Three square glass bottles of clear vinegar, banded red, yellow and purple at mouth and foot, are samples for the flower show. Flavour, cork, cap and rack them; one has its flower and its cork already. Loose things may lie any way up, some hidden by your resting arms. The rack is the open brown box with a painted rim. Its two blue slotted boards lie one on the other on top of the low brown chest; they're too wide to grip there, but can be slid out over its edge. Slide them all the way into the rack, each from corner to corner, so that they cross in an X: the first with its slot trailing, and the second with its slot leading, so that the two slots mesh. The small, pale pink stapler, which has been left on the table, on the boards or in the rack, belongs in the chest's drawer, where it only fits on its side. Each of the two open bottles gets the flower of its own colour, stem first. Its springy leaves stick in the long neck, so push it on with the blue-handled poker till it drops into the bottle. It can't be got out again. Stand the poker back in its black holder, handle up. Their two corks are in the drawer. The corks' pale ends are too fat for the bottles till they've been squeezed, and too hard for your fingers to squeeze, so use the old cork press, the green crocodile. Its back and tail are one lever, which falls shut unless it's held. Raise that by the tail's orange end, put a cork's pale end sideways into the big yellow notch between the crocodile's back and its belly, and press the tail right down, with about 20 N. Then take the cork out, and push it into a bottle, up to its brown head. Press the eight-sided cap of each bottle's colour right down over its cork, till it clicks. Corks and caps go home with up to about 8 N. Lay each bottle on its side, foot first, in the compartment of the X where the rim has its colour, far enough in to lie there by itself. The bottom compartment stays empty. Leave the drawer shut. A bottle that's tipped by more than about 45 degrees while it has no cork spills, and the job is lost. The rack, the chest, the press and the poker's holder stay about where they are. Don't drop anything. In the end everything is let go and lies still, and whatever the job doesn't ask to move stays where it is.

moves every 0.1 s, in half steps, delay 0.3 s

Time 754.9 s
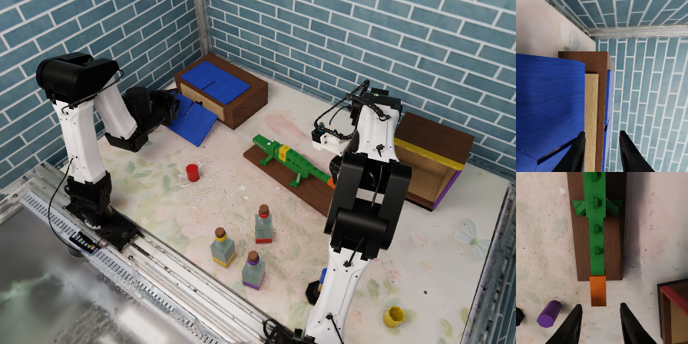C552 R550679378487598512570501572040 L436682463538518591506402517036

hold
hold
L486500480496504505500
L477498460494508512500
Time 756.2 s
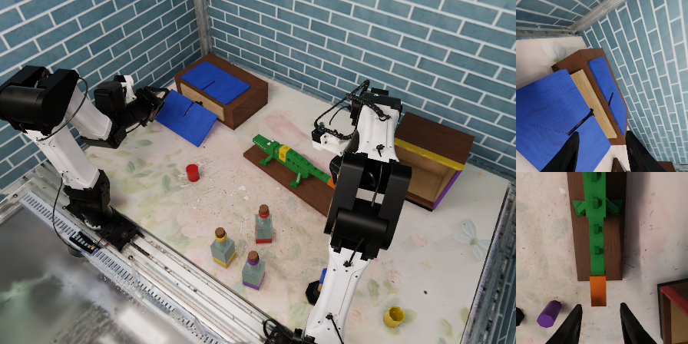C552 R550679378487598512570501572040 L429675452554523581553416489051

L490596451531558606506
L493590466527552594500
L495590476525544583500
L499580488516532564500
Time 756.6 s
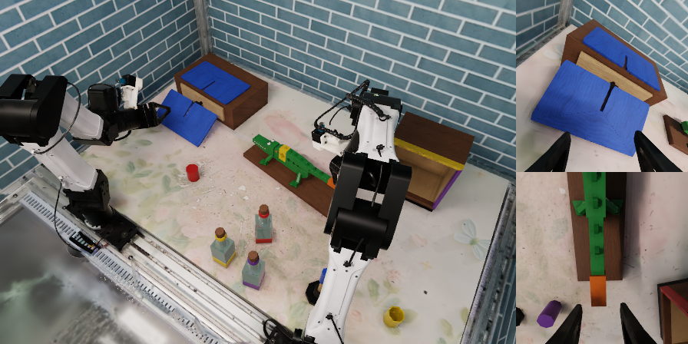C552 R550679378487598512570501572040 L426685445558542570581464454069

L504564499513524550500
L510548503505514528500
L510542507499506513500
L506528505
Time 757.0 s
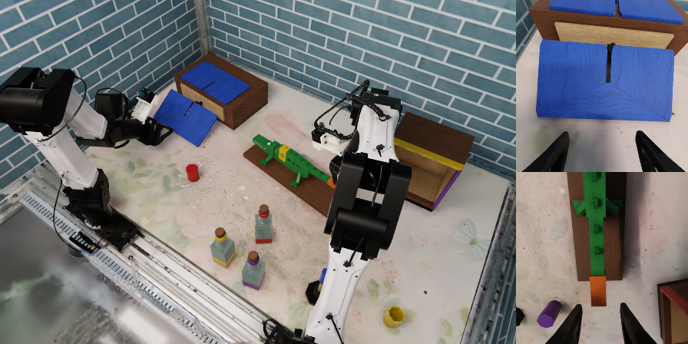C552 R550679378487598512570501572040 L427697442555555563577495437069

L501514502
hold
hold
hold
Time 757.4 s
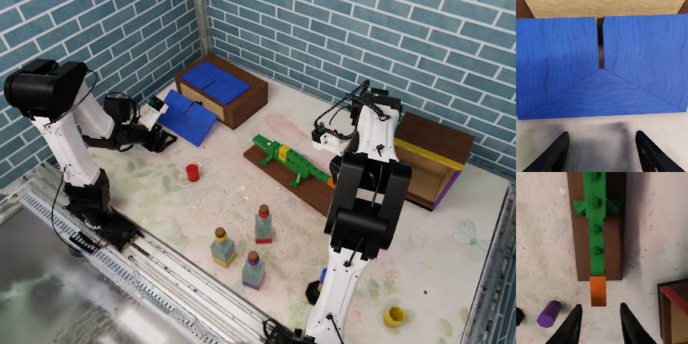C552 R550679378487598512570501572040 L428703442554558561575499434069

hold
L500504497
hold
hold
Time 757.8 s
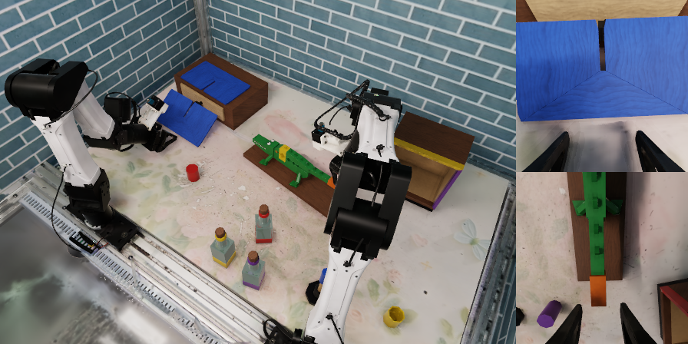C552 R550679378487598512570501572040 L428702443554558561575500434069

hold
hold
hold
hold
